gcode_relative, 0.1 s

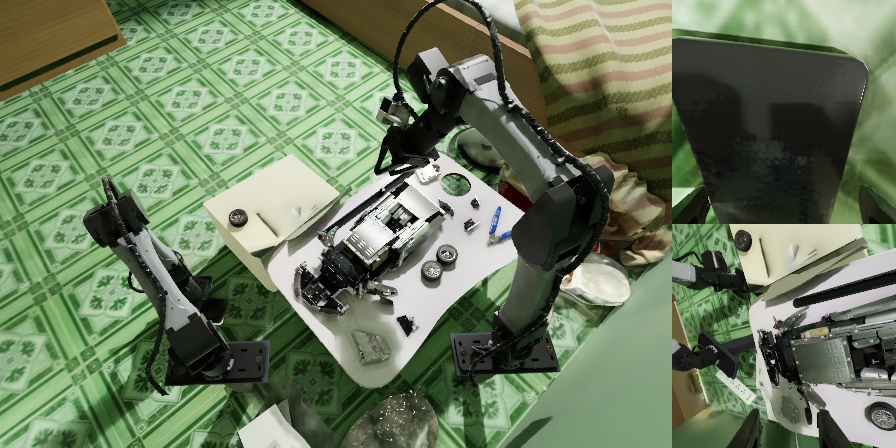R 304 -64 512, -5 55 -83, 33 -78 -53, 38. L 218 445 19, 1 -1 -100, 99 -15 1, 93. Camera -181 34 1121, 52 1 -86, -3 -100 -3

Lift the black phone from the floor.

T1 G91 G1 X0.0 Y0.0 Z0.0 A0.0 B0.0 C0.0 S36.7
T2 G91 G1 X0.3 Y0.2 Z0.4 A0.0 B0.0 C0.0 S93.2
